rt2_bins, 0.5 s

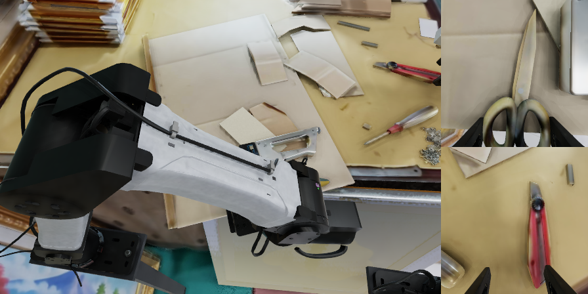R 488 -397 64, 26 49 -83, 95 -28 14, 59. L 130 10 23, 45 26 -86, 39 -92 -7, 69. Camera -72 1 562, 51 14 -85, 15 -99 -7

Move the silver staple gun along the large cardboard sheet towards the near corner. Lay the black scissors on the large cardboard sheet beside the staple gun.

0 140 109 118 133 127 119 99 128 128 128 128 127 128 179
